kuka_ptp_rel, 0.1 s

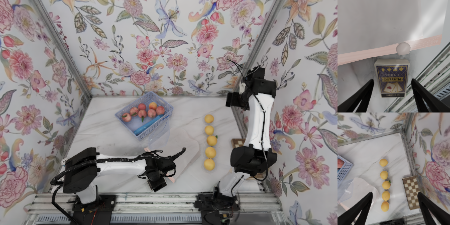R joints -15 101 123 -85 -1 -2, 372 -403 317, 46 -10 -88, -23 -97 0, 92. L joints -72 101 63 -47 0 -11, 101 3 30, 3 -6 -100, -87 -49 0, 77. Camera -139 -56 880, 64 -1 -77, 0 -100 0

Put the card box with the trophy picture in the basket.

R: GRIP(92.3)
L: PTP_REL {A1 0.01, A2 0.09, A3 0.05, A4 -0.02, A5 0.00, A6 0.01}
L: GRIP(77.9)
